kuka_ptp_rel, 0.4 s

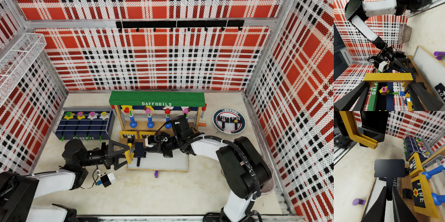R joints 31 98 51 0 -48 -55, 282 6 122, 2 88 -48, 97 11 23, 13. L joints -15 77 15 61 68 89, 219 82 202, 12 -99 0, -3 0 -100, 77. Camera -130 -72 877, 64 1 -77, 0 -100 -1

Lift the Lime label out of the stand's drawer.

R: PTP_REL {A1 -4.62, A2 1.45, A3 -3.35, A4 16.70, A5 -12.02, A6 -16.57}
R: GRIP(0.0)
L: PTP_REL {A1 0.32, A2 -0.08, A3 0.06, A4 -0.23, A5 -0.08, A6 -0.09}
L: GRIP(36.2)
